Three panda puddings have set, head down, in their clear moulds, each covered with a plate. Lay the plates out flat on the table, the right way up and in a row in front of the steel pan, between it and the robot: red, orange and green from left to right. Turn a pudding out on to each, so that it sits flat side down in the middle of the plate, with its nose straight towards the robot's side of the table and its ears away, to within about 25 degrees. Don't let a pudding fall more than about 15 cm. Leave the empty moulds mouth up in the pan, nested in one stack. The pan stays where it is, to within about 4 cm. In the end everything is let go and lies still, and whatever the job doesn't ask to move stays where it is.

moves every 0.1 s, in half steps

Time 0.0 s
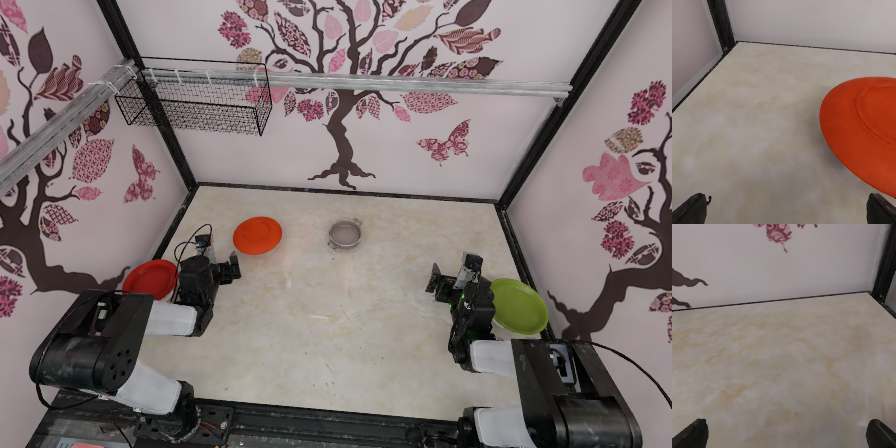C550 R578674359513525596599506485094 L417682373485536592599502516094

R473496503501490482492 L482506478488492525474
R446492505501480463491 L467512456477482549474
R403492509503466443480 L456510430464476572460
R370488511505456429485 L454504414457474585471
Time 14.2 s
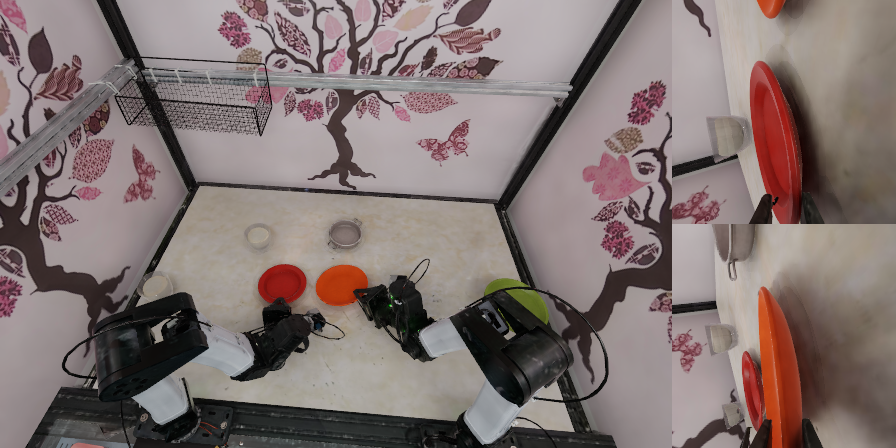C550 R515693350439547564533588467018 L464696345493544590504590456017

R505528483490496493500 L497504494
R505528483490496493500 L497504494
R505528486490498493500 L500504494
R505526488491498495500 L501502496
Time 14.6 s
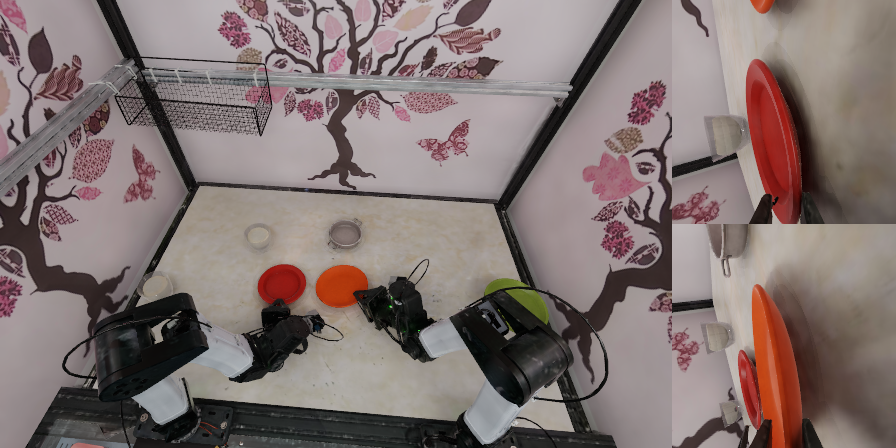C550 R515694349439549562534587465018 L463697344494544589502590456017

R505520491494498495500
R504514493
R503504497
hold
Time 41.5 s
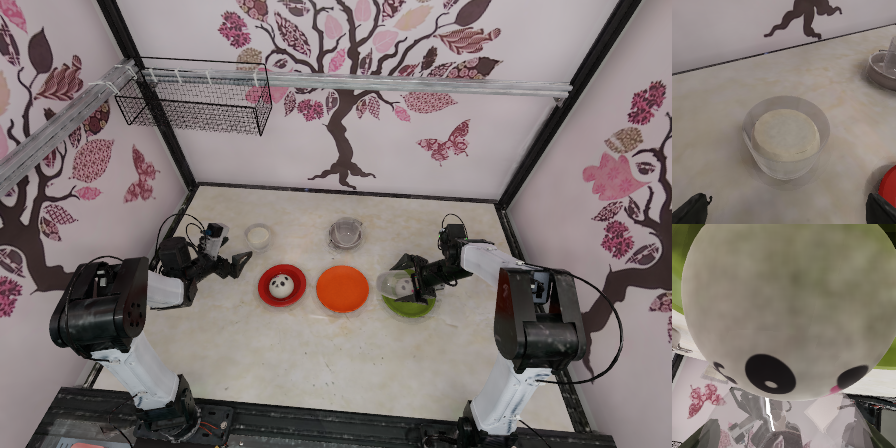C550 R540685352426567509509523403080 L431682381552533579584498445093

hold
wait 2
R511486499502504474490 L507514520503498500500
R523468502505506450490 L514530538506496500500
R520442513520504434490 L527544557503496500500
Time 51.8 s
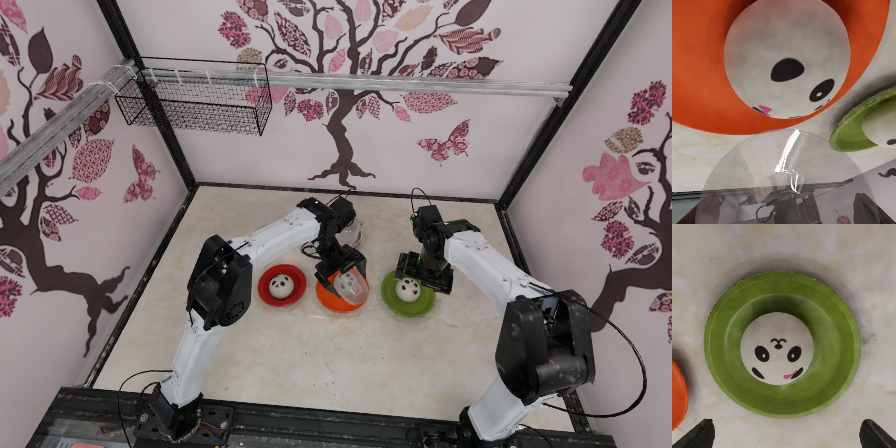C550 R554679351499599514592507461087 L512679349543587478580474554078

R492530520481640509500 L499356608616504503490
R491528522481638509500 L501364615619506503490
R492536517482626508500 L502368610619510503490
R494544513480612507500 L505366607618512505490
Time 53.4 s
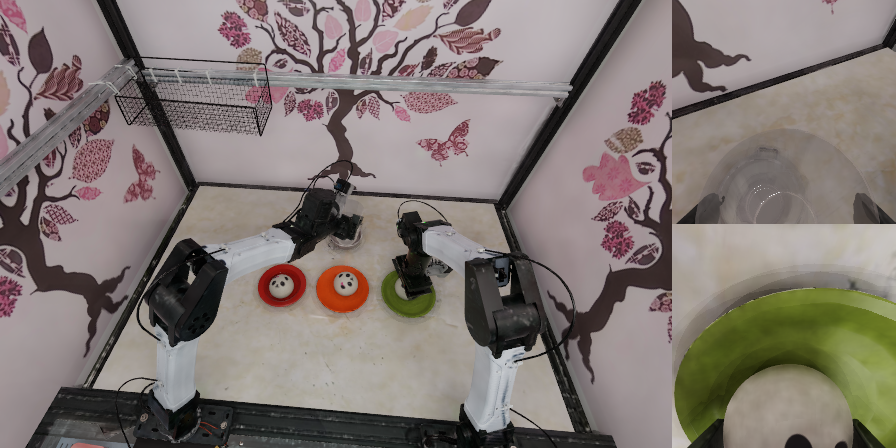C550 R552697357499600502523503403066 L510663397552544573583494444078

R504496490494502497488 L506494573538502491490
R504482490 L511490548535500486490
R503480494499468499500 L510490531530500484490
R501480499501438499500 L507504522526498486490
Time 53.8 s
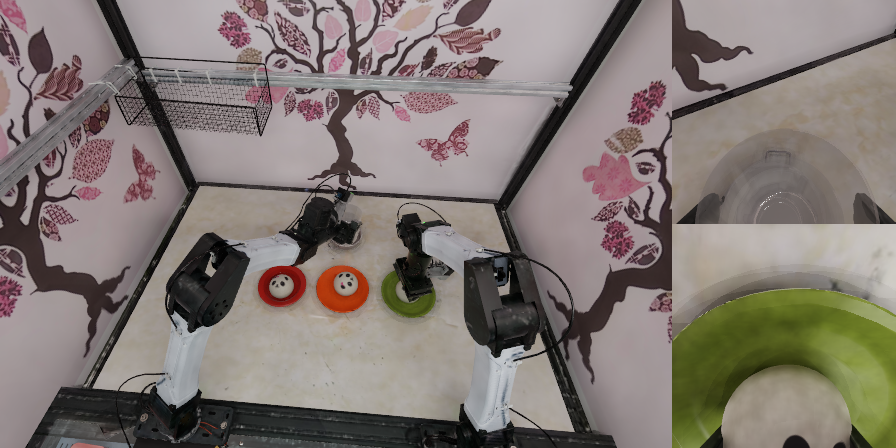C550 R552697355500600499527499404060 L511674402554541574582497442078

R500480503503398500500 L502508518521498489490
R499480504504370501500 L501504517517496491490
R499480504506356500500 L498502511511496494490
R499480504506350500500 L496502510507496495490
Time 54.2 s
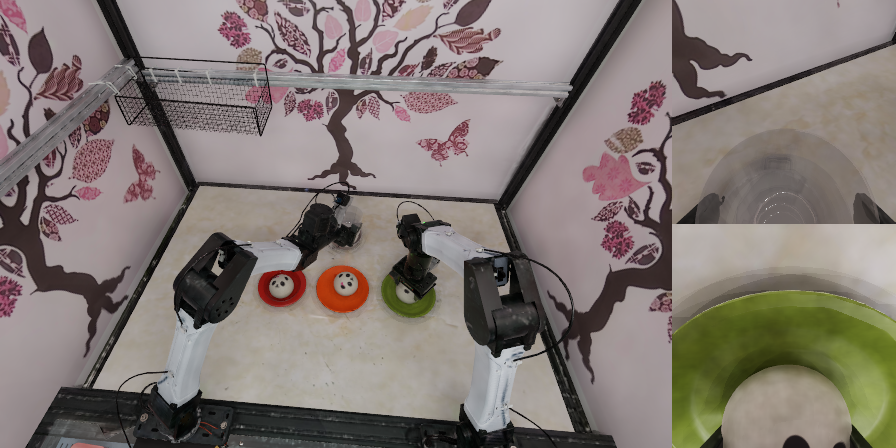C550 R552697354500600497574498433060 L511676403555535576581498442078

R497482503507348501500 L495502509504496498490
R499482501507348501500 L495502509
R500480503507348501500 L495502509
R499478507507346501500 L495502509503496497490
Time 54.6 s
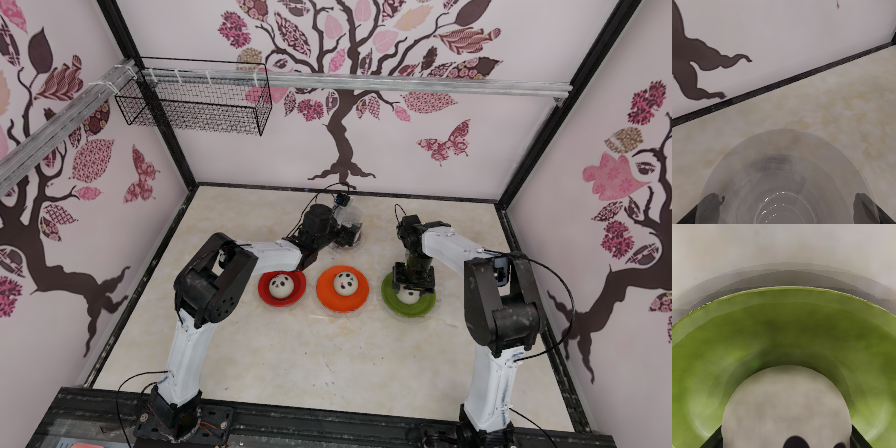C550 R552698353500600496600500496060 L511676403555534576581499442078

R498478509507346501500 L495502506
R498478509507346501500 L495502506
R498478509506348503500 L494502503
R498478509507348504500 L494502503
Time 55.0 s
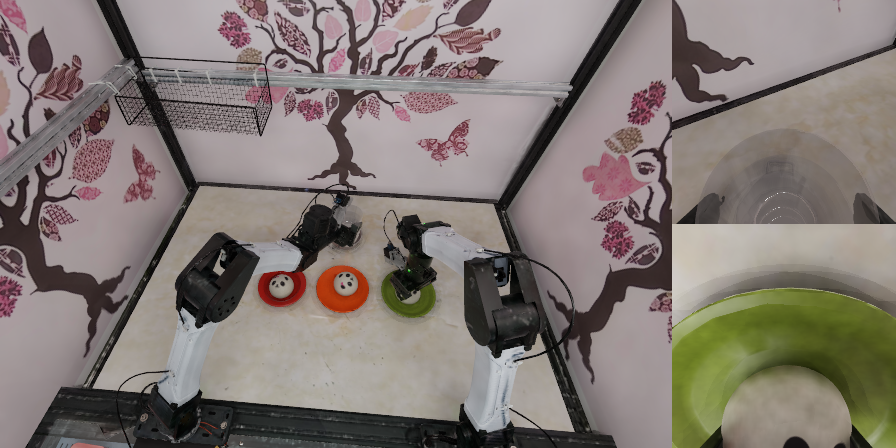C550 R552698353502600496579501561060 L511676403555533577581499442078

R496478507507348504500 L496502502
R496478507507346504500
R495478506507346504500
R495478506507348504500
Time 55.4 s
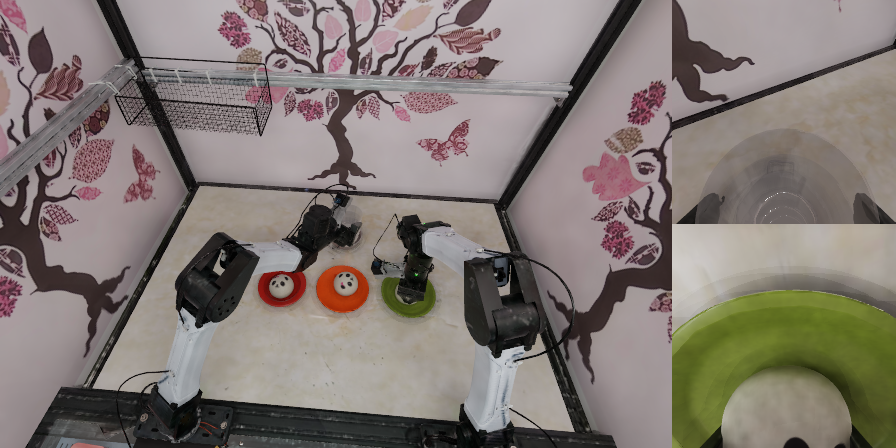C550 R552698353502600497521503598060 L511676404555533577581499442078

R493478507507356504500
R496478507506366503500
R496478507506396503500
R496478507507424504500
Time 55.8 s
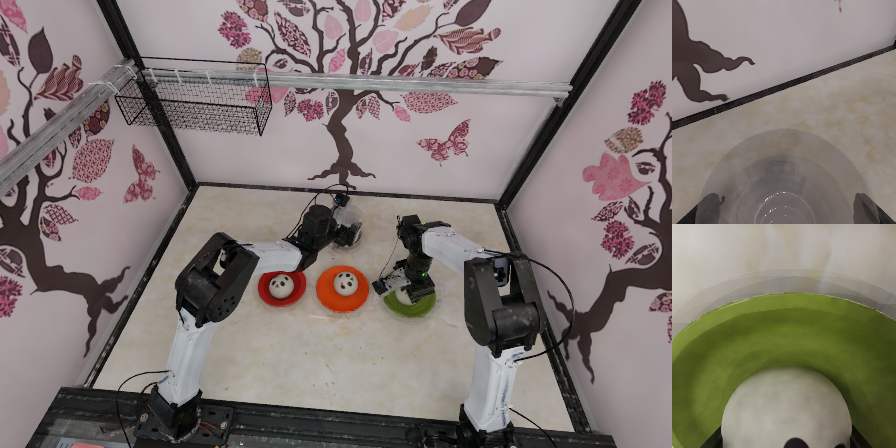C550 R553698353502600497465504593060 L511676404555533577582499442078

R493488507507452504500
R493496507507472504500
R495496506506482503500
R495494506506488503500
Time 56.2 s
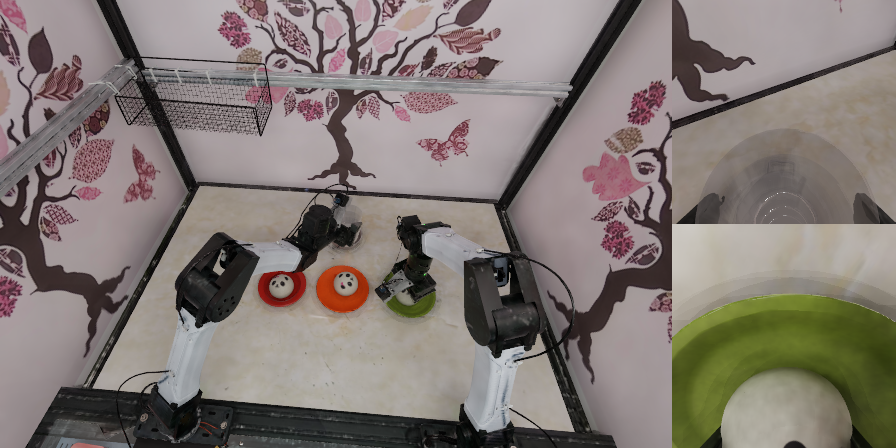C550 R553698353502600498453503588060 L511676404555533577582498442078

R495492506506492503524
R495492506506494503524
R497464497501494501514
R498434490499494501500
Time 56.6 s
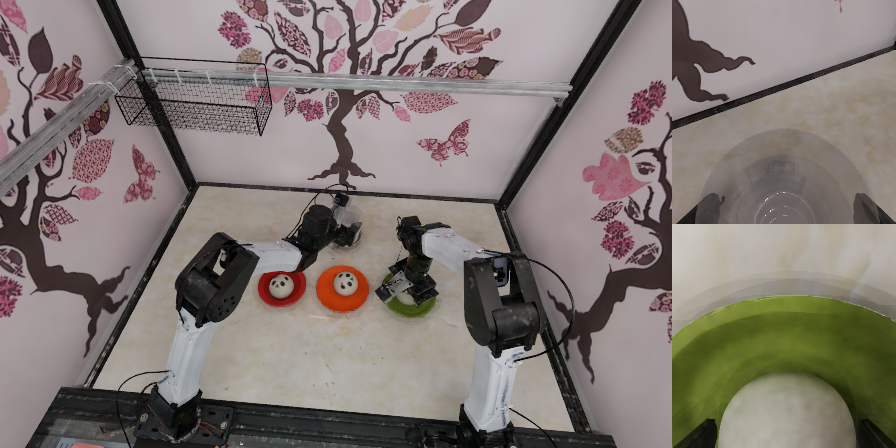C550 R553698353502600497451504587084 L511676404555533577582498442078

R497412494502524507505
R493394505509554511505
R492406500513592515508
R494426492514618521506
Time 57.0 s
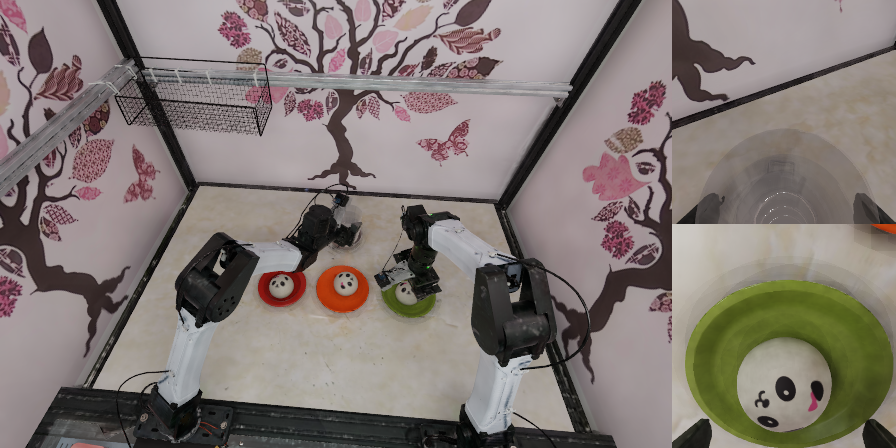C550 R552687354500600501474499597092 L511676404555533577582498442078

R496444483511630524500
R499456480510634525500
R497458486511636524500
R494458489514636526500
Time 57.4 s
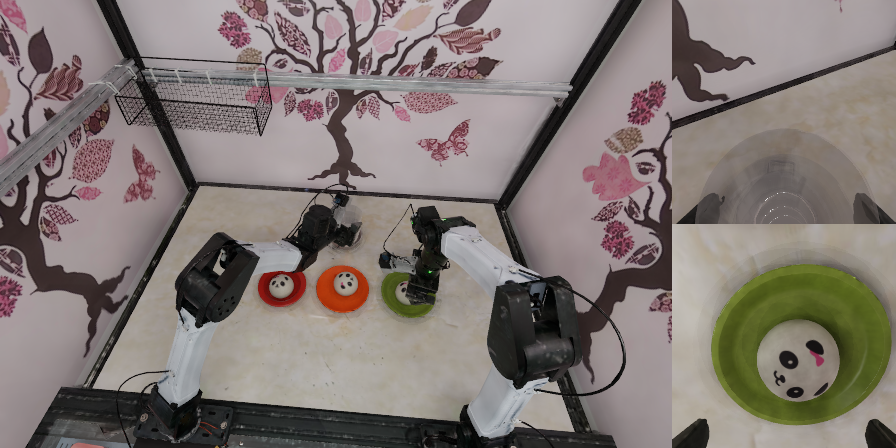C550 R554682349496600506536496593093 L511676404555533577582498442078

R495456490515636525500
R497454492515634525500
R498454493517626523500
R500456494516620520500
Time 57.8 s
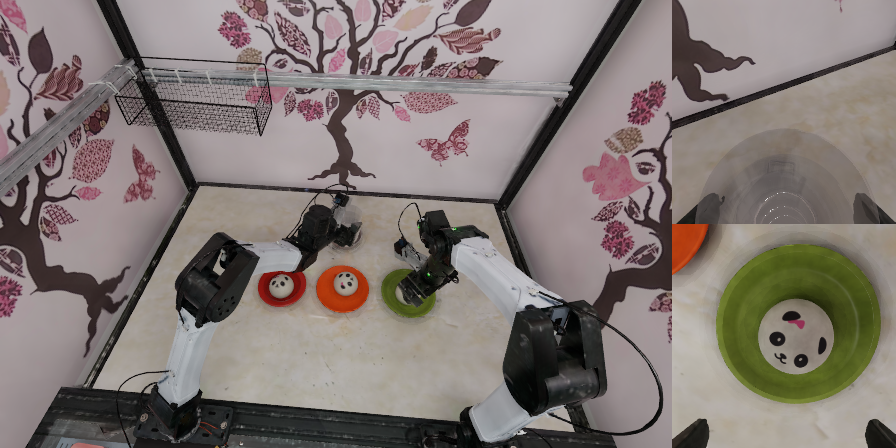C550 R555678345494599514584497554093 L511676404555533577582498442078

R498464496515592516500
R494466500516566512500
R492474506515538508500
R493478510512522505500
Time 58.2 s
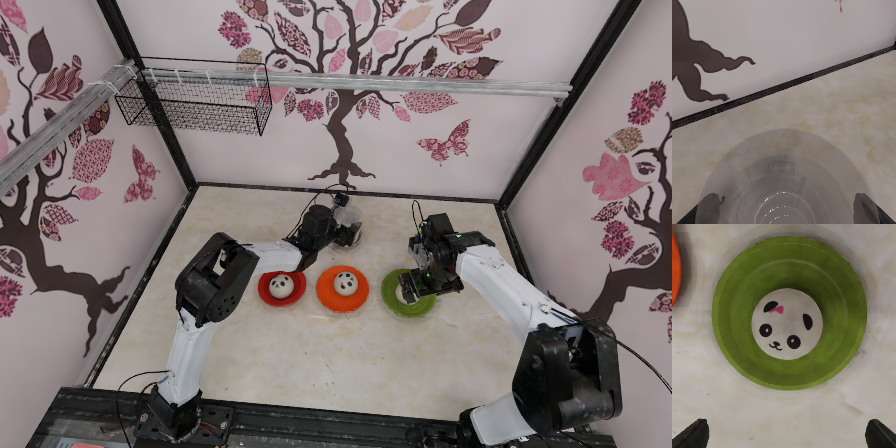C550 R555676343495598517597500525093 L511676404555533577582498442078

R495480514513512504500
R495480514511506502500
R495480514511502502500
R494480513511500502500
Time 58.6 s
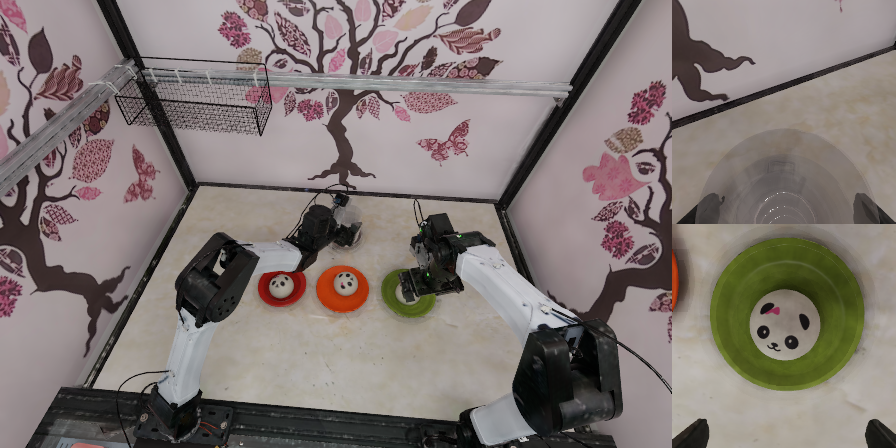C550 R555676343495598518598501521093 L511676404555533577582499442078

R494482513511500502500
R496484510510500501500
R496492507
hold
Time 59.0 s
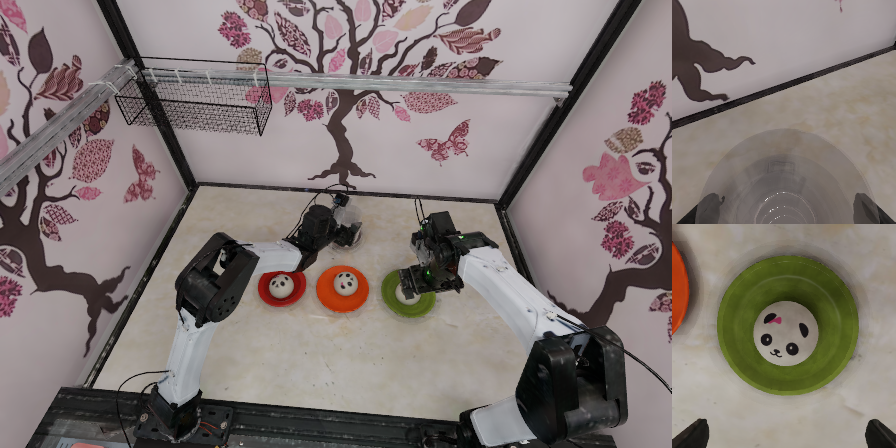C550 R554673344495597523598500521093 L511676404555533577582499442078

hold
hold
hold
L500500500500500500516
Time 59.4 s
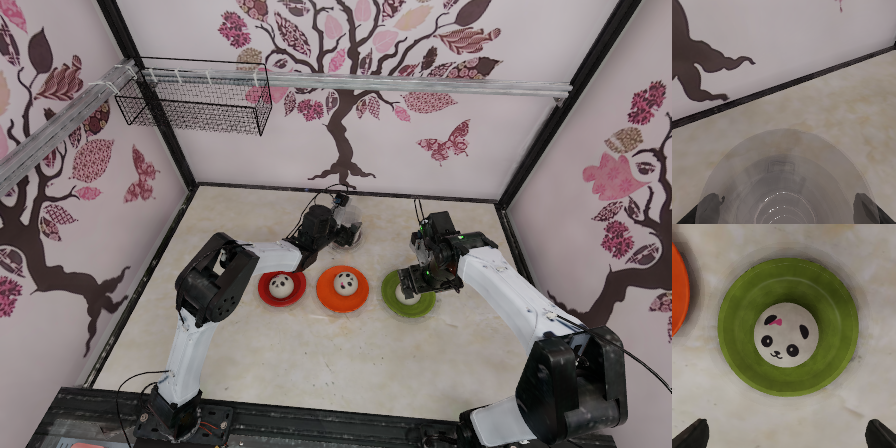C550 R554673344495597523598500521093 L511676404555533577582499442080

L500500500500500500516
L500500500500500500512
L503484506
L492448490508500497500
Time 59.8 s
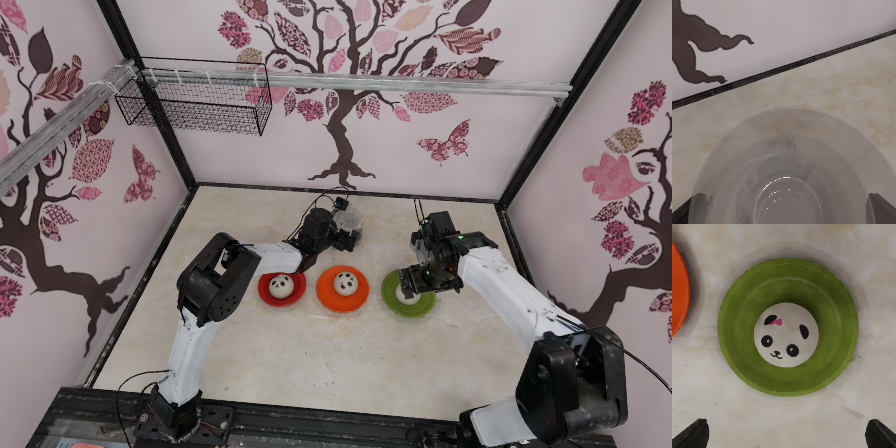C550 R554673344495597523598500521093 L510681402554538575582498443093

L482428473508500497500
L460416449501498499500
L448390436500496500500
L414402419483488506500
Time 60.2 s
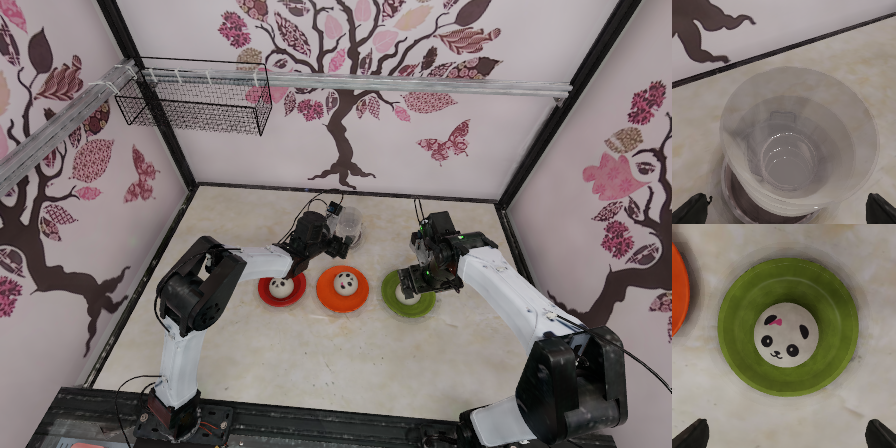C550 R554673344495597523598500521093 L503678393551545573582498443093

L385440403464478516500
L364478394447474522500
L352504389439470528500
R470504503497492500494 L350512385438472530500
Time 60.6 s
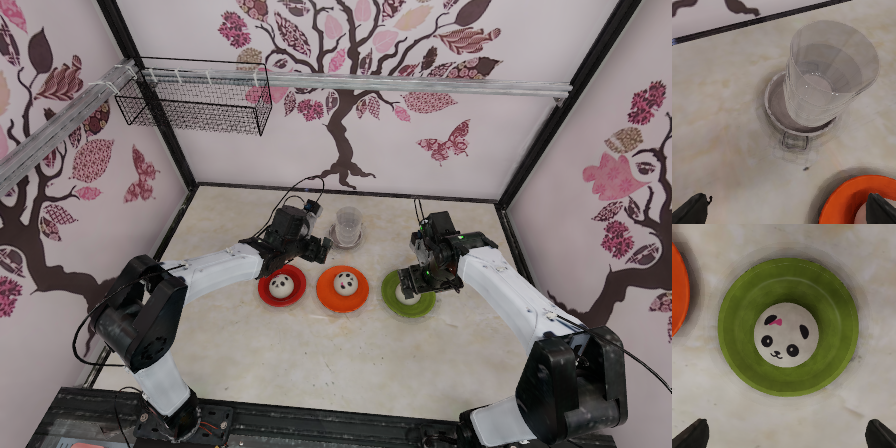C550 R554673344495597523598500522092 L485672379538565566589494454093

R441504508496484499494 L350512379436472531500
R393506516496472499495 L353506376438474530500
R365502526496466499500 L354502375440474530500
R351500529496462499500 L362490384445474528500
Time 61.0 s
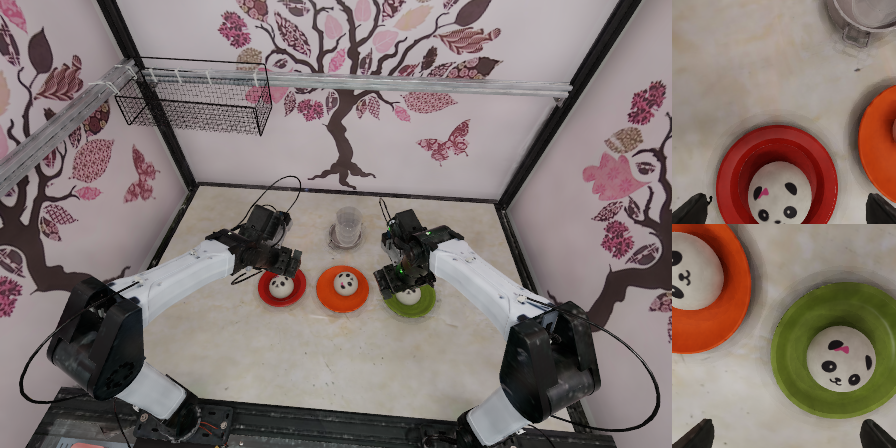C550 R536675347492598520592500538087 L463675362519587545595495469093

R351502529494462497500 L368478396450476525500
R378502527496468499500 L396468427465480517500
R403502520496476499500 L418466450479484511500
R451500509496486499500 L455468469492492506500
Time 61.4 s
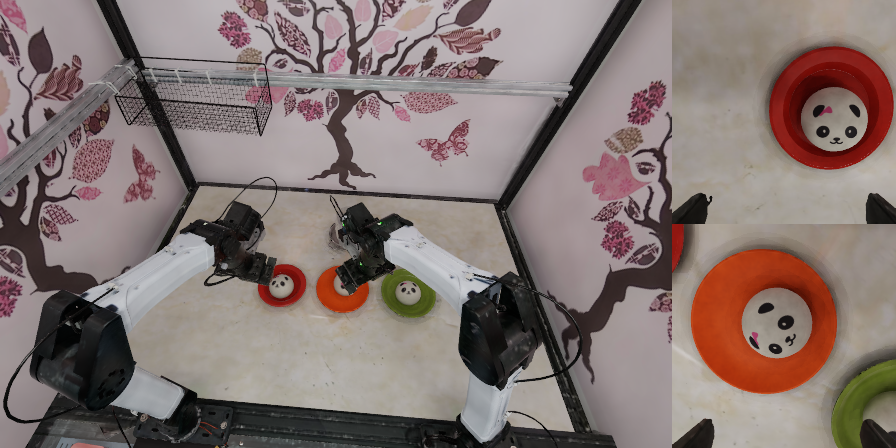C550 R515675351489598518585500553087 L447675352507596528598499481093

R480498504496492499500 L479468484
L493466493
L497464500508502500500
L497464503508502500500
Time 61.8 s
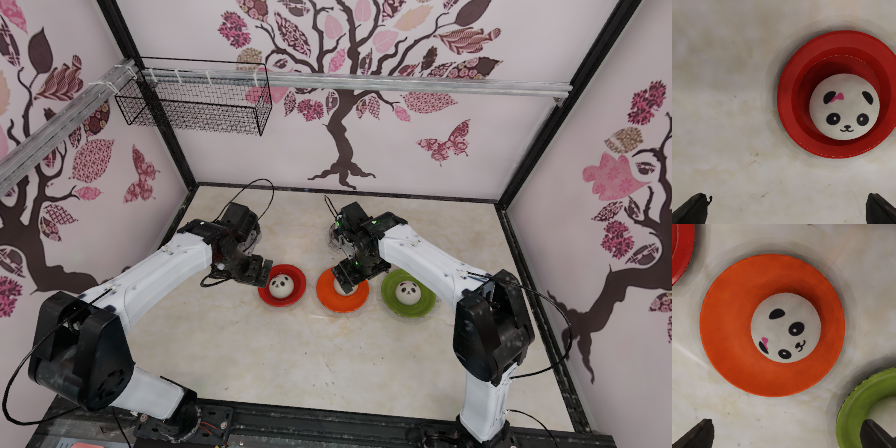C550 R514675351489598517584500555087 L446675350505597525598499482093

L499464504510502498500
L497468506510502498500
L497480503506502500500
L497494503
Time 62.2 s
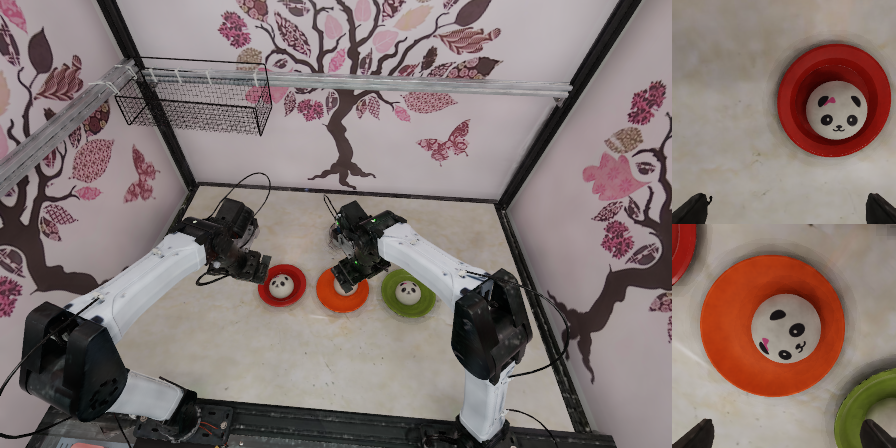C550 R514675351490598516583500556087 L446670351507595529598499482093

hold
L499506501
L499506501
L500506500
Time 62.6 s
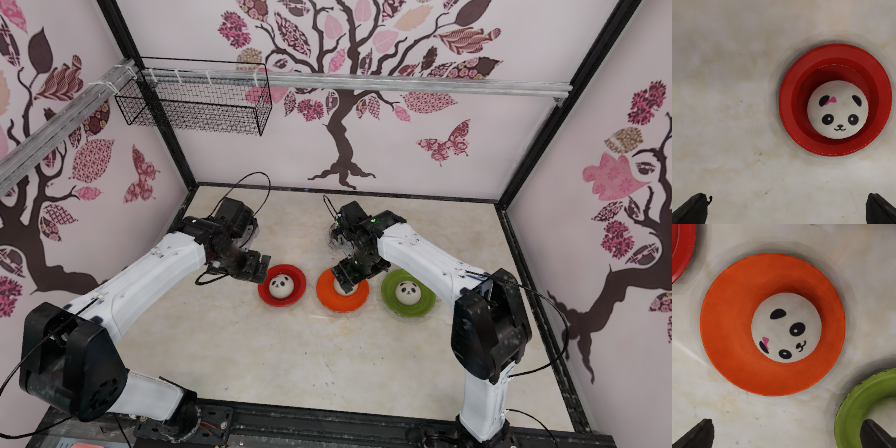C550 R514675351490598516583500556087 L445670351506595529598499481093

L500506500
L500506500
L500506500
L500506500
L501504499
hold
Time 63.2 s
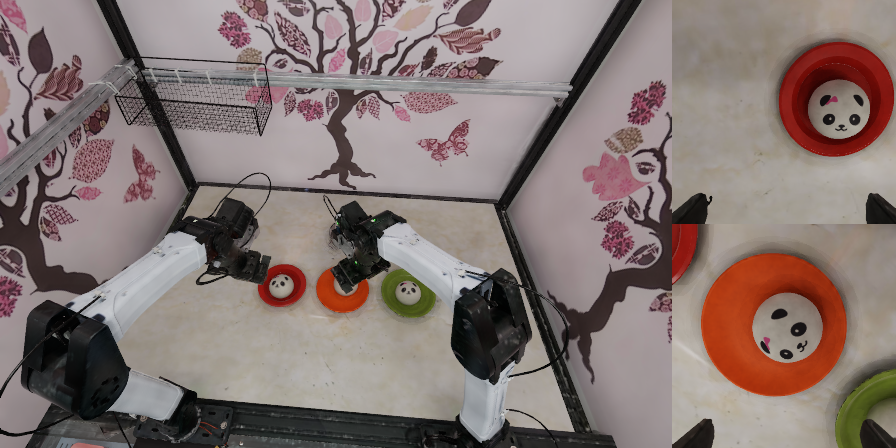C550 R514675351489598516583500556087 L445671351506596529598499481093

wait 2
R497508503498476496500
R496514504495450490500
R493526510489418482500
R495536512485396475500
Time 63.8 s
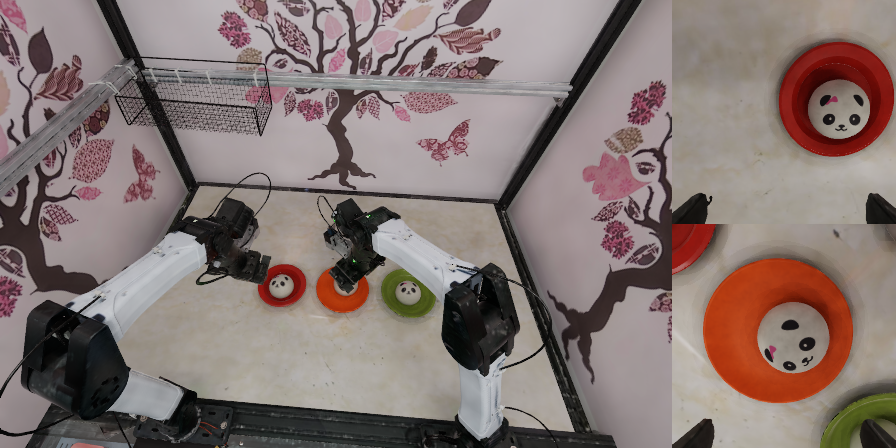C550 R512677354490599512567498574087 L445671351506596529598499481093

R490540523486388474500
R487542529488386475500
R491548522488406481500
R498558511489424482500
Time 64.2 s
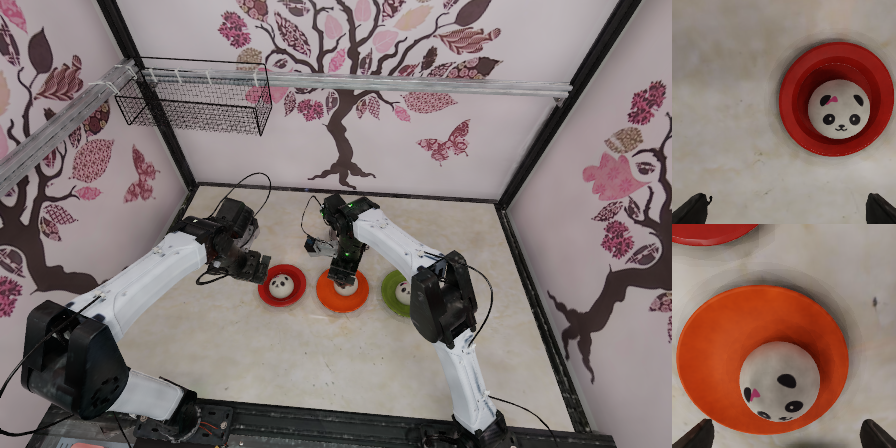C550 R507684361495600505524496597087 L445671351506596529598499481093

R504562498491450486500
R503562500495468490500
R507556495497482492500
R512558490495490493500
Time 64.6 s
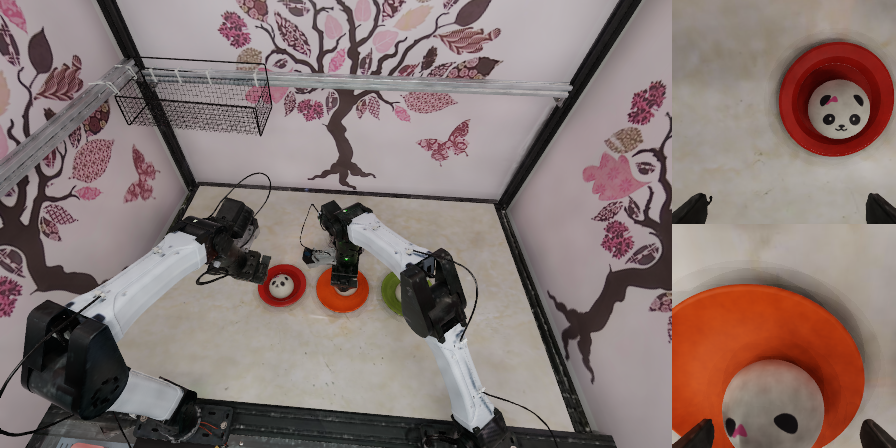C550 R507692362497600502509498600087 L445671351506596529598499481093

R515546487495494493500
R512534490495498493500
R508520494497498494500
R510514495497498494500
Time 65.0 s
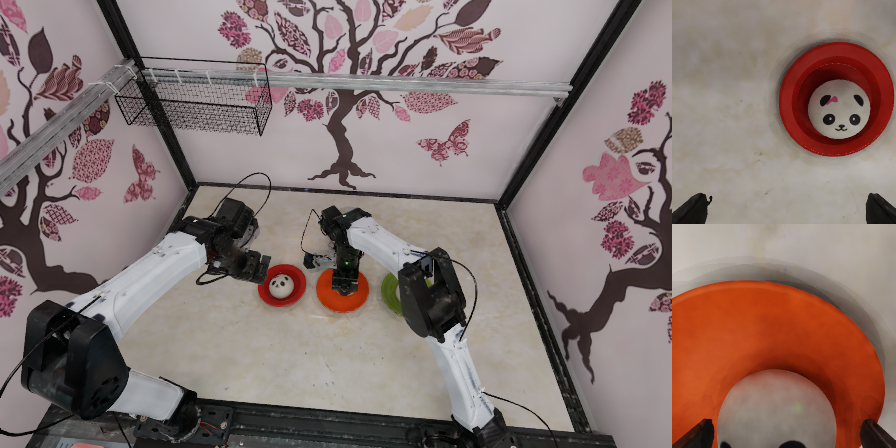C550 R507696361498600501507499600087 L445671351506596529598499481093

R511514494497498494493
R511512494497498494493
R510510492497500494475
R507510493498500496479
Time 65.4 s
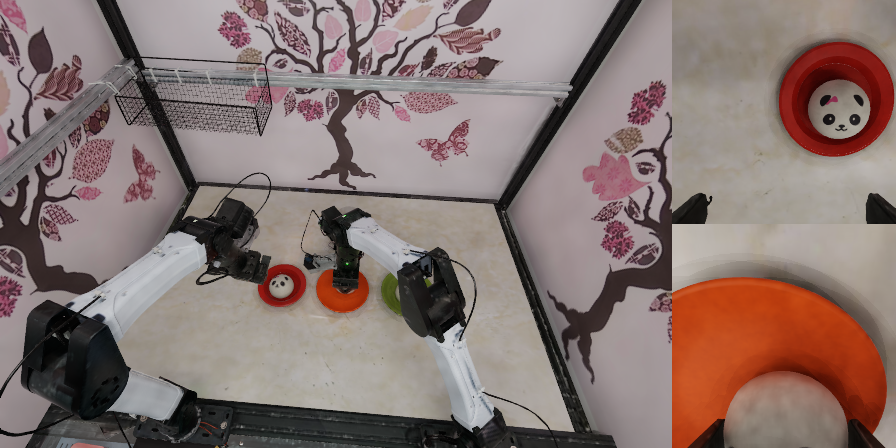C550 R508696361499600501507499600066 L445671351506596529598499481093

R507498493497500497488
R505484494
R501482493499528499500
R497484492499554499500
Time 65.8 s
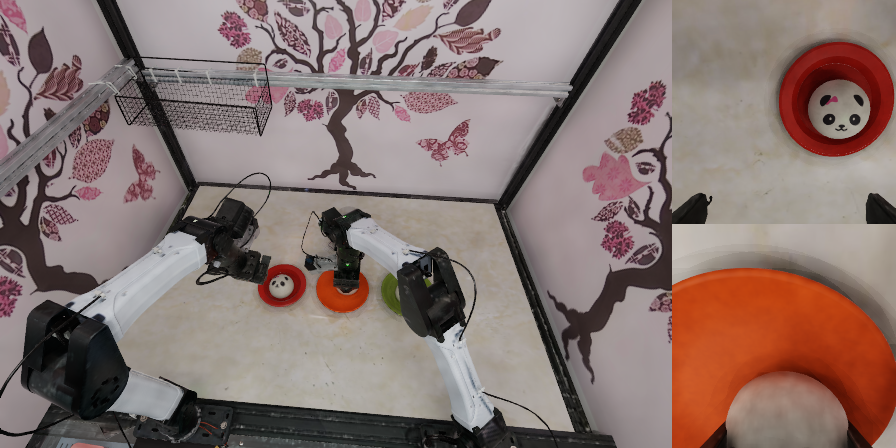C550 R509697360501600500511500599060 L445671351506596529598499481093

R490484488500592500500
R484484485500616503500
R481484482500630503500
R481484482500634503500
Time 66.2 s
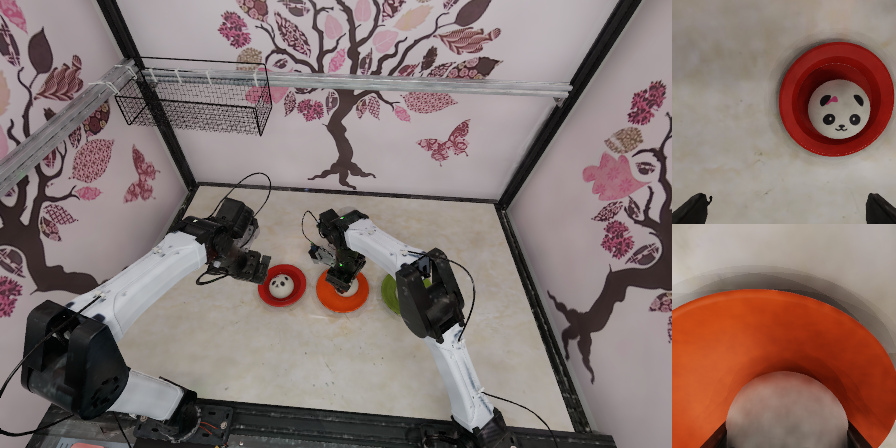C550 R508697359502600499558500582060 L445671351506596529598499481093

R487484485500636503500
R490484488501638501500
R491484492503638503500
R493482493503636503500
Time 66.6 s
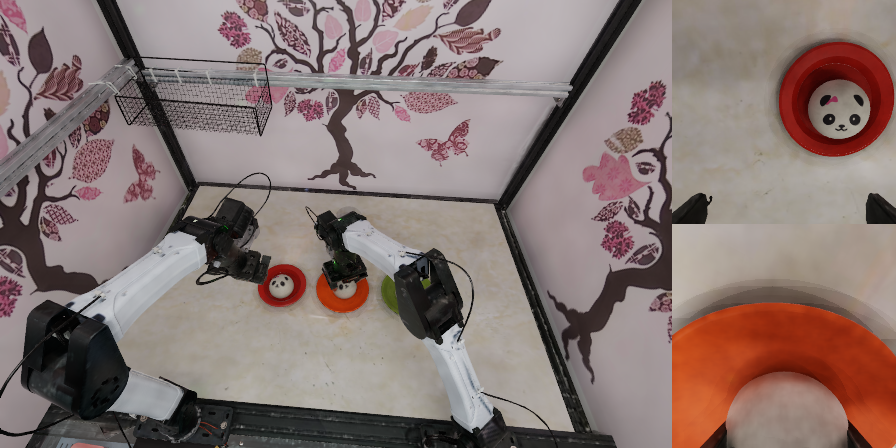C550 R507697358502600499595499531060 L445671351506596529598499481093

R494482495502628504500
R493480496502618504500
R494480497503590503500
R494480497503566503500
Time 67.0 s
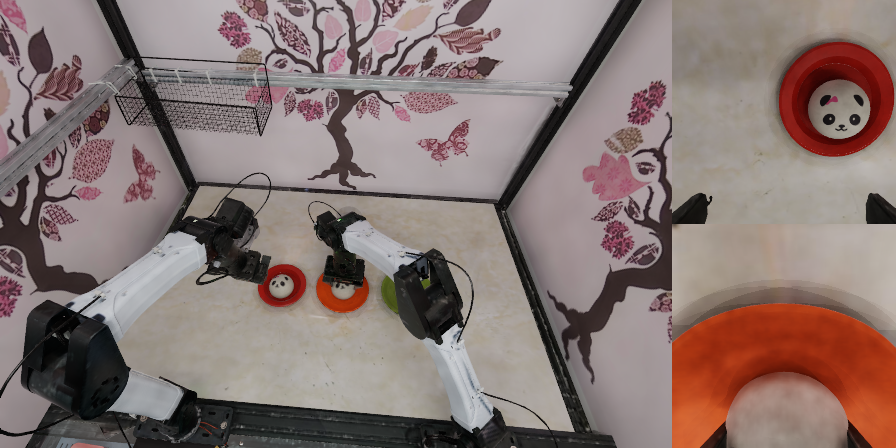C550 R507697358501600498598499481060 L445671351506596529598499481093

R494490497503540503500
R494498497503524503500
R494498497503514503500
R494496500503508503500
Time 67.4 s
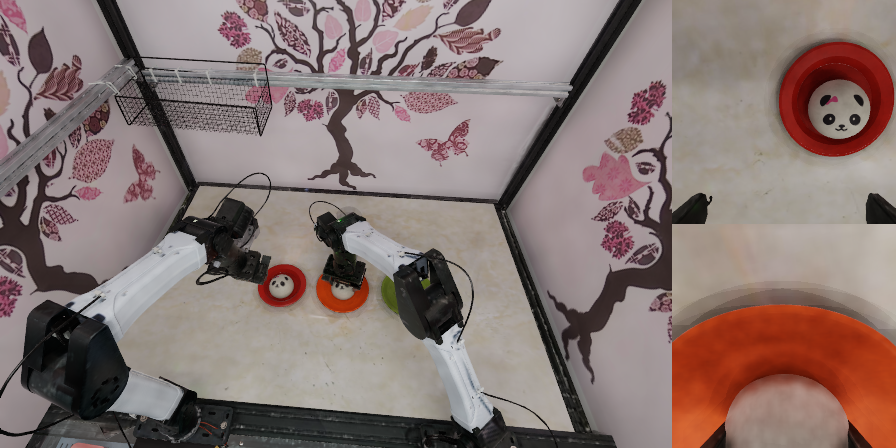C550 R507698358501600498595498470060 L445671351506596529598499481093

R494494500503506503524
R494492500503506503524
R493462499503504503514
R493432502504504504500
